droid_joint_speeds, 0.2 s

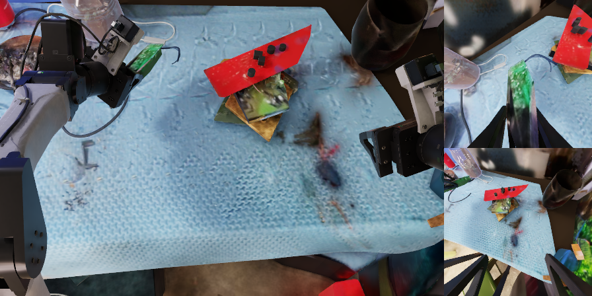R joints -20 71 73 -56 -27 -31, 320 -260 253, 64 25 -72, 35 -94 -2, 91. L joints 1 110 79 -16 25 30, 506 165 121, 61 -42 -67, -61 -79 -7, 40. Camera -2 6 847, 44 -2 -90, 0 -100 2

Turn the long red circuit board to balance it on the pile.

[0.00, 0.00, 0.00, 0.00, 0.01, 0.00, 0.00, -0.55, 0.17, 0.58, -0.36, -0.37, -0.35, 1.00]
